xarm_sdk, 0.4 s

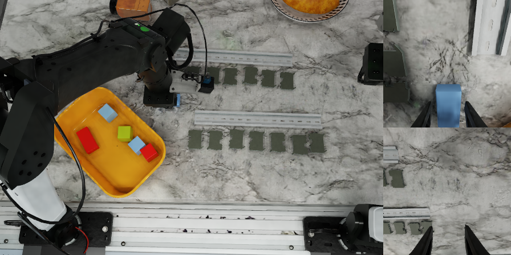R 296 -326 134, 18 0 -98, -7 -100 -1, 38. L 301 90 24, 1 -11 -99, -100 4 -1, 41. Camera 7 -6 712, 30 6 -95, 2 -100 -5
right.set_servo_cartesian([296.4, -326.0, 134.3, -179.3, -10.3, -4.4])
right.set_gripper_position(350)
left.set_servo_cartesian([300.7, 89.9, 24.1, -179.2, -6.2, -92.3])
left.set_gripper_position(375)

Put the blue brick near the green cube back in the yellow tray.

right.set_servo_cartesian([296.3, -326.0, 134.3, -179.3, -10.2, -4.2])
right.set_gripper_position(349)
left.set_servo_cartesian([299.0, 92.8, 17.0, -179.8, -6.4, -92.1])
left.set_gripper_position(370)
